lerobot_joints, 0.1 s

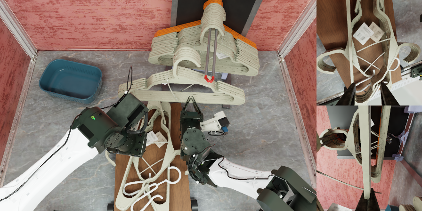R joints 45 93 39 53 50 89, 380 -106 213, 100 -8 -3, -3 -4 -100, 4. L joints -43 90 88 -73 8 -32, 226 63 208, 9 -28 -96, -22 -94 25, 39. Camera 10 7 913, 45 -1 -89, -1 -100 1
{"right_j1.pos": 45.1, "right_j2.pos": 92.8, "right_j3.pos": 38.8, "right_j4.pos": 52.6, "right_j5.pos": 49.9, "right_j6.pos": 89.1, "right_grip.pos": 5, "left_j1.pos": -42.7, "left_j2.pos": 89.9, "left_j3.pos": 88.4, "left_j4.pos": -73.1, "left_j5.pos": 7.6, "left_j6.pos": -32.3, "left_grip.pos": 43}

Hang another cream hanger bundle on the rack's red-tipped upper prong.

{"right_j1.pos": 46.0, "right_j2.pos": 93.6, "right_j3.pos": 44.2, "right_j4.pos": 45.6, "right_j5.pos": 53.6, "right_j6.pos": 93.9, "right_grip.pos": 0, "left_j1.pos": -42.5, "left_j2.pos": 96.2, "left_j3.pos": 90.0, "left_j4.pos": -77.8, "left_j5.pos": 1.4, "left_j6.pos": -30.5, "left_grip.pos": 43}
